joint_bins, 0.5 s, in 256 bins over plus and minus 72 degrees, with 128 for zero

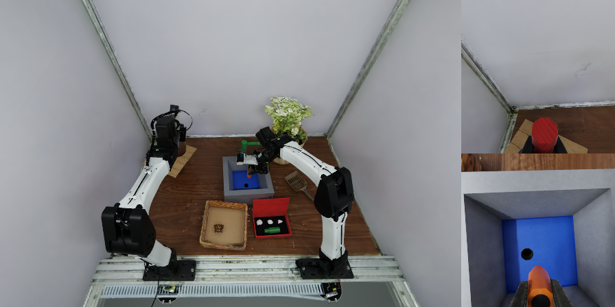R joints 28 117 105 -59 -22 -58, 380 -30 155, 8 47 -88, 100 -1 8, 22. L joints -4 89 78 -5 -13 12, 499 304 347, 96 15 -25, 8 -96 -27, 17. Camera -121 62 873, 65 0 -76, -1 -100 -1

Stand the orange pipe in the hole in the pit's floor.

128 135 130 125 128 129 21 128 128 128 128 128 128 0
